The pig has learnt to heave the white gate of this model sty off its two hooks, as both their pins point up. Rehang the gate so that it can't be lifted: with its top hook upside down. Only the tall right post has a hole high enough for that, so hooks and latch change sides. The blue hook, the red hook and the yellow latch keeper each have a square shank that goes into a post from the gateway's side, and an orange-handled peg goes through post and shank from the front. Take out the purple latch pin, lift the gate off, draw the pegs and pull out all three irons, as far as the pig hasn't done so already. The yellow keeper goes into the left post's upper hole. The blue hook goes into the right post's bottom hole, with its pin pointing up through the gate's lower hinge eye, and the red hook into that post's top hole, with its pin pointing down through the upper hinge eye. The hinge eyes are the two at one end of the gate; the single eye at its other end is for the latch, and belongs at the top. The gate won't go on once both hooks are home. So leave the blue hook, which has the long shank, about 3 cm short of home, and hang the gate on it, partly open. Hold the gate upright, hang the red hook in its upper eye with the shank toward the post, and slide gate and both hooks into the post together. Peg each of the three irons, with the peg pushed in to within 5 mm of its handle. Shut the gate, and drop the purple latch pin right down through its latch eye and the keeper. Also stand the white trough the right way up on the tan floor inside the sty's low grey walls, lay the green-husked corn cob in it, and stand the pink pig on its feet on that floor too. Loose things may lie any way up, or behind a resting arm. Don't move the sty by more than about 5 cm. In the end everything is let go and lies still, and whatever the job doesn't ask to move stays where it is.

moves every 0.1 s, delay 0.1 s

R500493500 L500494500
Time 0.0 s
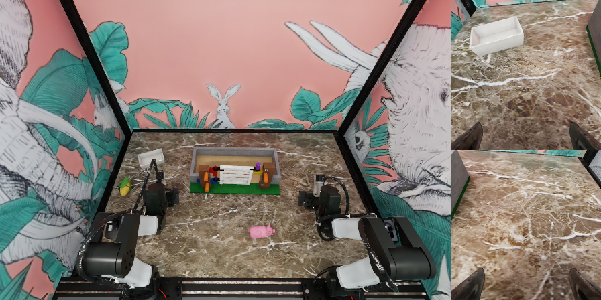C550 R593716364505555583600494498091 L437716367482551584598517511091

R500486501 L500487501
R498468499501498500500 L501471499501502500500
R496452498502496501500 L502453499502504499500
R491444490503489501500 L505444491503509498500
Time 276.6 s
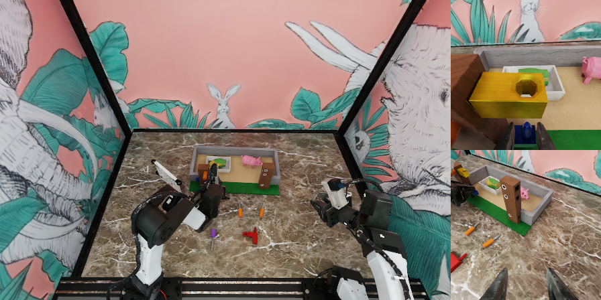C550 R579679335452552571583501555043 L493710379503526596600507495024

L501502501
L501502501
L501502501
L501502501
L501502501
L501502501
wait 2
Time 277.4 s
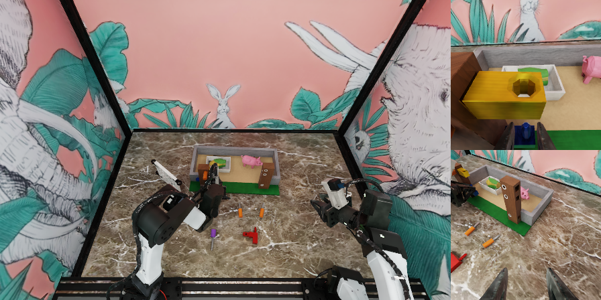C550 R579679335452552571583501555043 L493710379503527596600507495024

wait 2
L500500500501499499495
L500500500501499499495
L500500500500499500494
L500499500500499500494
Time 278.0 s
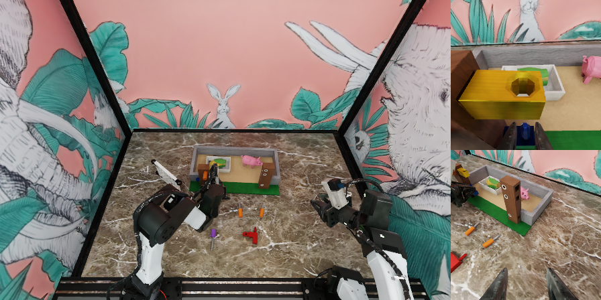C550 R579679335452552571583501555043 L494711379503526596600507495019

L500498499500500500494
L499500499500499500494
L499500499500500500495
L499500499500499500495
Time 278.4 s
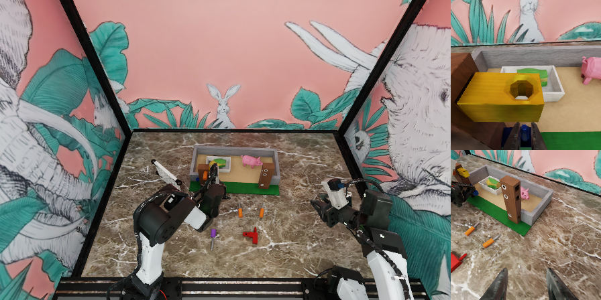C550 R579679335452552571583501555043 L494710379503526596600507495010

L499500498500499500495
L499500499500499500495
L499500498500500500495
L499500498500500500495
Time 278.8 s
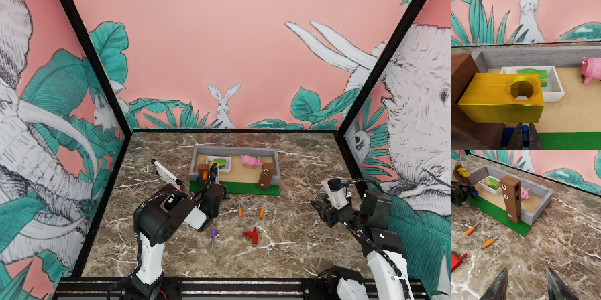C550 R579679335452552571583501555043 L494710379503526597600506495007

L499500498500499500507
hold
L499500498
hold
L499500498
hold
L499500499
L498500499
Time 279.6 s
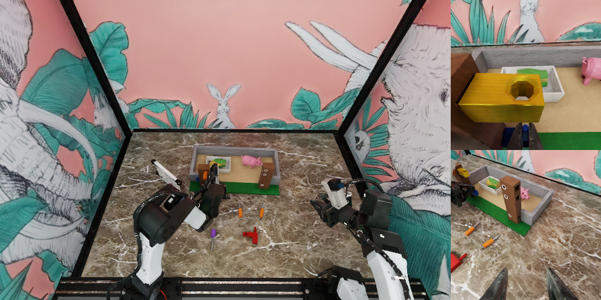C550 R579679335452552571583501555043 L494710379503526597600507495008

L498500499
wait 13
L500500497498502500509
L502499494496503500500
L502499494496503500500
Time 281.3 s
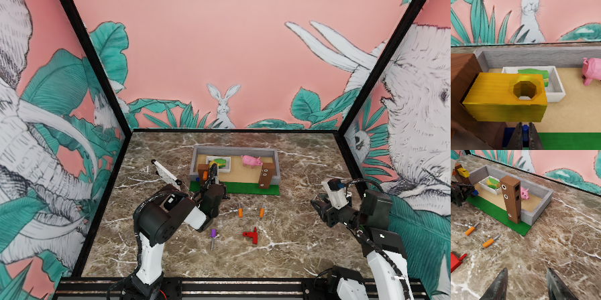C550 R579679335452552571583501555043 L493710379503526597600506495008

L502500495497503500500
L502500497498502500500
L503500497498502500500
L505500497498502500500
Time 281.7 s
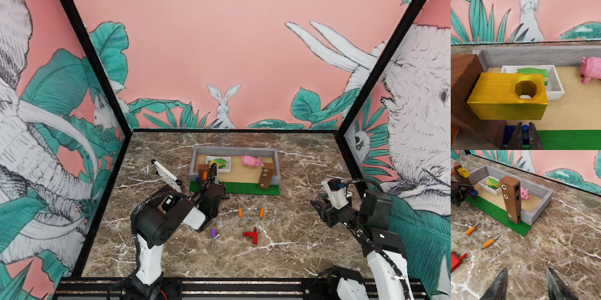C550 R579679335452552571583501555043 L493710378503527596600505495008

L507500497498502500500
L510500497498502500500
L512500497498502500500
L515500497498502501500
L516500497498503501500
L519500497498504500500
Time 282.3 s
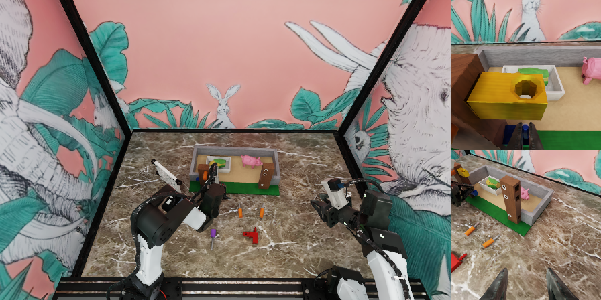C550 R579679335452552571583501555043 L493710378501528596600506497008

L522500497498505500500
L523500497499505500500
L526500497499506499500
L529500497499507499500
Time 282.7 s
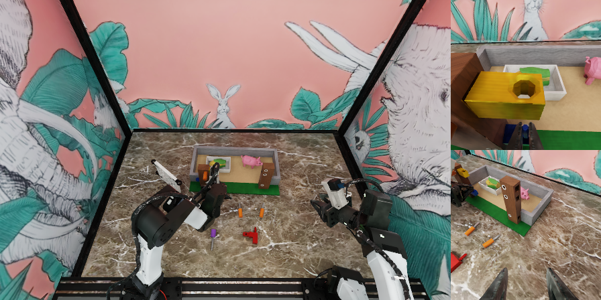C550 R579679335452552571583501555043 L493710378499528596600507499008

L529499498499507499500
L531499498499507499500
L534499498499508498500
L500500500500500500500
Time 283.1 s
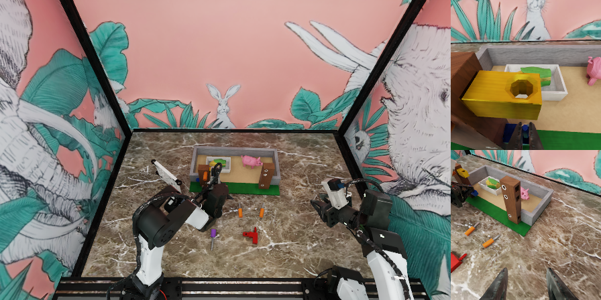C550 R579679335452552571583501555043 L494710378495528596600508503008

L500500500500500500500
L502500500
L503500500
L503500500
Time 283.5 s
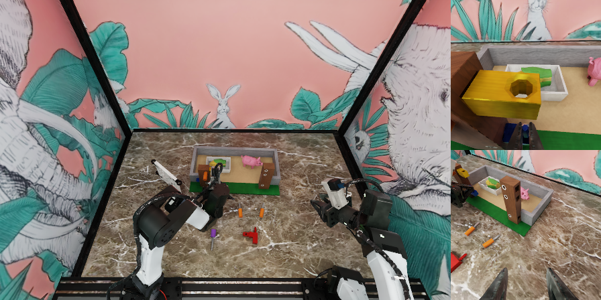C550 R579679335452552571583501555043 L494710378495528596600508503008

L503500499499508499500
L504500498499514498500
L506499497499514497500
L505499498498511496500
L506499498498505497500
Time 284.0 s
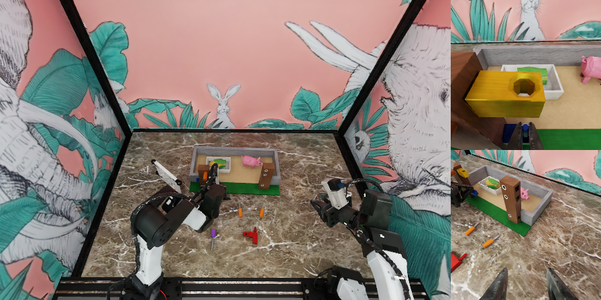C550 R579679335452552571583501555043 L494710378504528596600505495008

L508499499499501498500
L510499499499499500500
L511500500499498501500
L514500500499499503500
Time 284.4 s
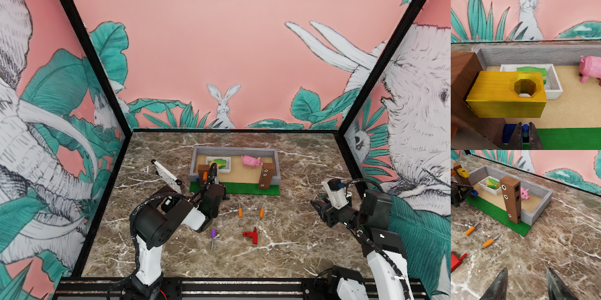C550 R579679335452552571583501555043 L494710378502528596600505496008

L517501499499502504500
L517501500499503503500
L520501499499506502500
L522501499499509501500
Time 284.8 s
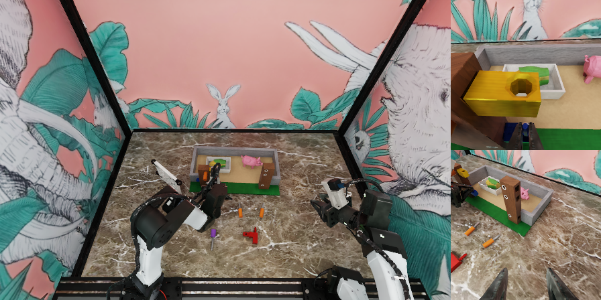C550 R579679335452552571583501555043 L494710377499529596600508499008

L524501498499510499500
L527500497499511497500
L528499498500510496500
L531498498499509494500
L533498499499507494500
L536498500500505495500
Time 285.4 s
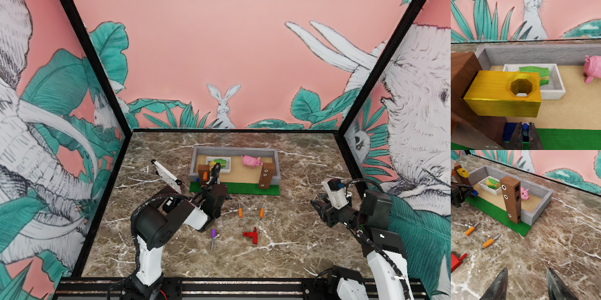C550 R579679335452552571583501555043 L494710378498529596600507500008

L536498500500506496500
L500500500500500500500
L500500500500500500500
hold
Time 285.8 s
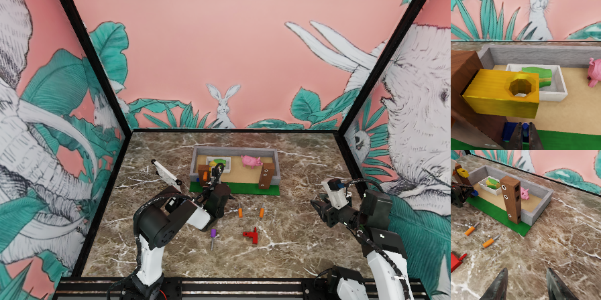C550 R579679335452552571583501555043 L494710378494528596600506504008

L504500500
L503500500
L502501502499509500500
L502502504498517500500
L504501503498517497500
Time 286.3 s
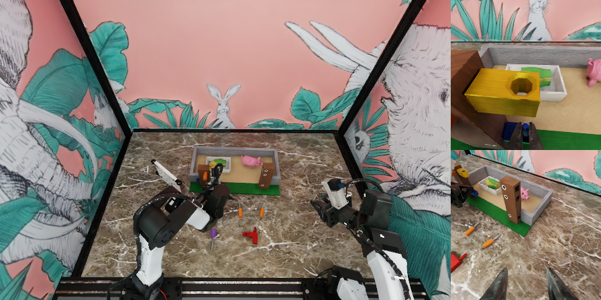C550 R579679335452552571583501555043 L494710378498528596600506500008

L504501503498512495500
L507501502498505496500
L508501503498500496500
L510501503498498499500
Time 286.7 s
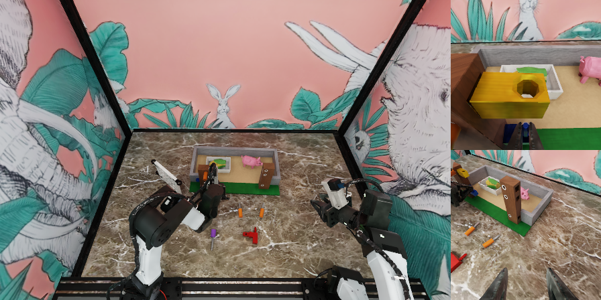C550 R579679335452552571583501555043 L494710378505528596600504494008

L513502504499497502500
L511502504499497503500
L514503503499500504500
L515504503499503505500
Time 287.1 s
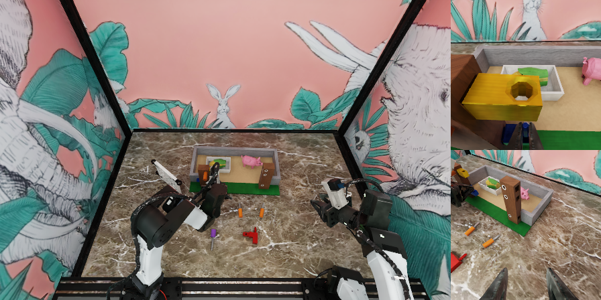C550 R579679335452552571583501555043 L494710378500528596600506499008

L514504503499504505500
L516504502499507504500
L517503501499509503500
L519502500499511500500
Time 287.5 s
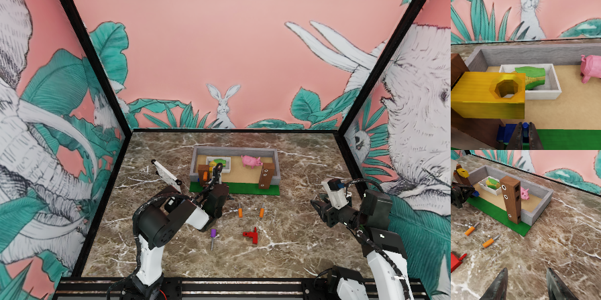C550 R579679335452552571583501555043 L495710378500528596600509498008

L521501499499512497500
L522499500499510494500
L524498500499508491500
L525498502499504492500
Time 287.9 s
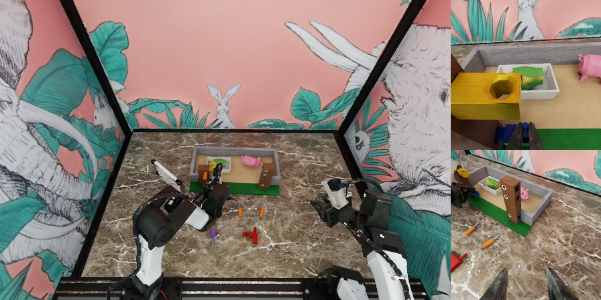C550 R579679335452552571583501555043 L497710378502528596600507495008

L525498503499500494500
L523499504498500495500
L519502505499499499500
L516504505499498502500
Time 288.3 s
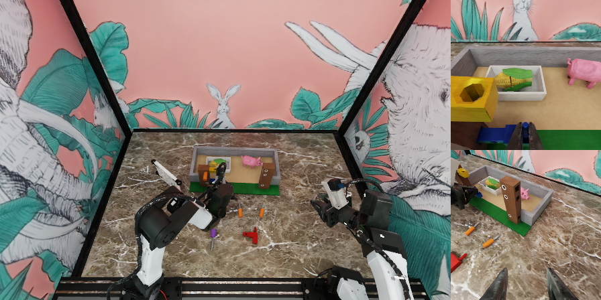C550 R579679335452552571583501555043 L501709378503529596600503496008

L516505505499499504500
L516506503499501505500
L515506502499503506500
L513507501499504506500
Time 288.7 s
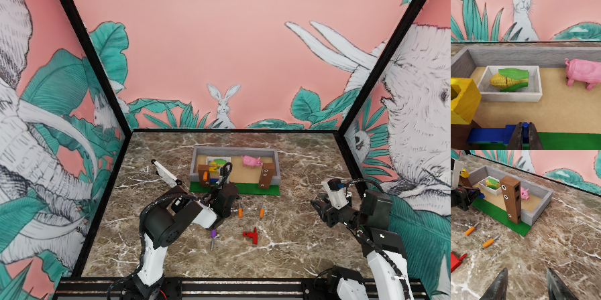C550 R579679335452552571583501555043 L503710378500528596600506499008

L515506500498507505500
L517505498498509503500
L516504498498509502500
L517502498499508499500
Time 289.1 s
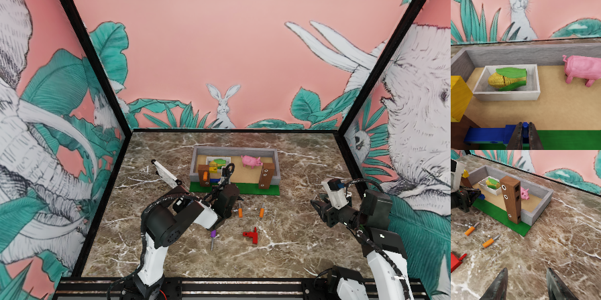C550 R579679335452552571583501555043 L505710378501528596599509496008

L518500499499507496500
L520500500499505496500
L522500501499503496500
L521500502499503497500
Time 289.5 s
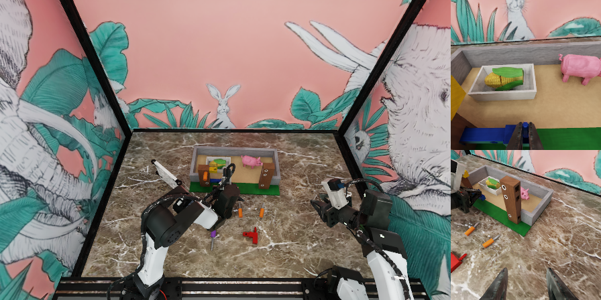C550 R579679335452552571583501555043 L506710377503528596600508495008

L517501503499503498500
L510503503
L508504503
L508504503
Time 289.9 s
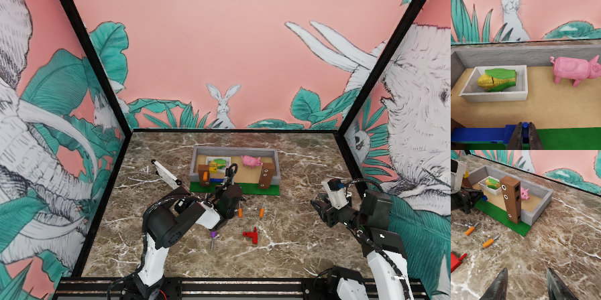C550 R579679335452552571583501555043 L509709377504528596600506494008

L508504503
L508504503
L508503502
L507501502
L505500501
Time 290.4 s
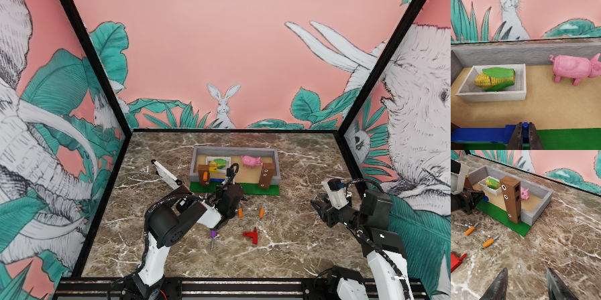C550 R579679335452552571583501555043 L509710378504529596600507494008

L505500500
L504500500
L504500500
L504500500
L504500500
L504500500
L504500500
L503500500
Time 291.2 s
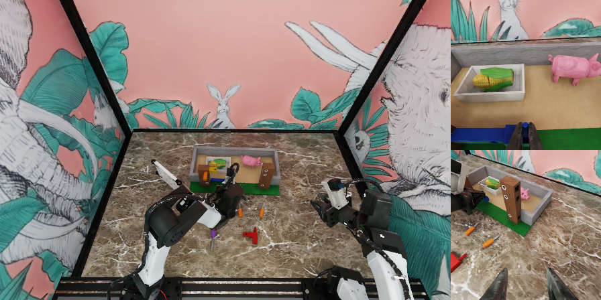C550 R579679335452552571583501555043 L510710378505529596600506493008

L502500500
hold
hold
L505499498500500500490
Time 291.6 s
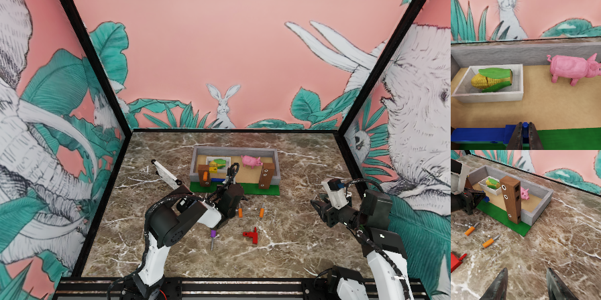C550 R579679335452552571583501555043 L510710378506529595600506492008

L508498496
L515493486500502500493
L519489477500503500493
L516485470500507500493
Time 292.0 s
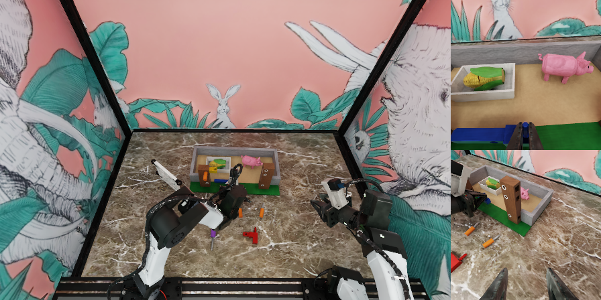C550 R579679335452552571583501555043 L516711374510531595599506488008

L510477468500510499493
L500475472501515498493
L496478476501520498493
L496484479501524499493
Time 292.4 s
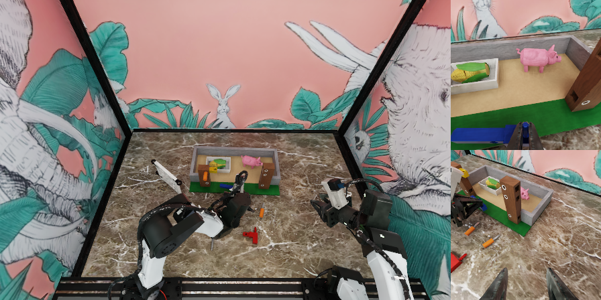C550 R579679335452552571583501555043 L519707364523532592596505474008

L497484482502527499493
L499480483503528497493
L502477482504530496493
L502478480505531495493
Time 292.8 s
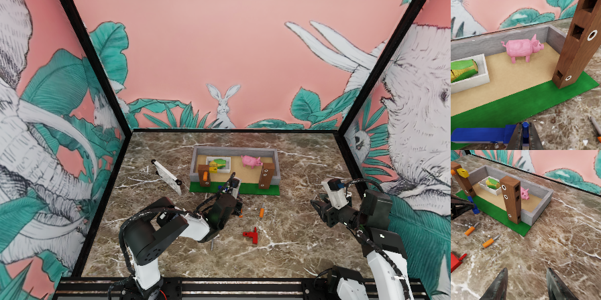C550 R579679335452552571583501555043 L517707358544536582587504451008

L500481477505532496493
L492488473505533496493
L486492470505533496493
L480497467506532496493
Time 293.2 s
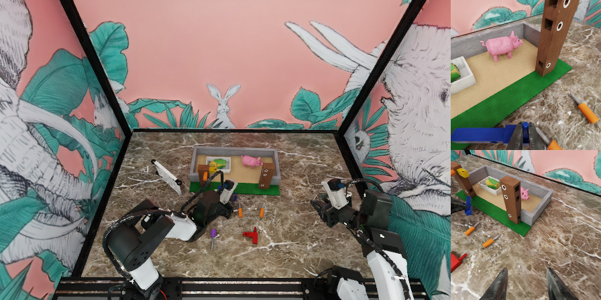C550 R579679335452552571583501555043 L512707352564537567572501430008

L480499466506532495493
L486495470507527495493
L490494473508525494493
L493495475509522494493
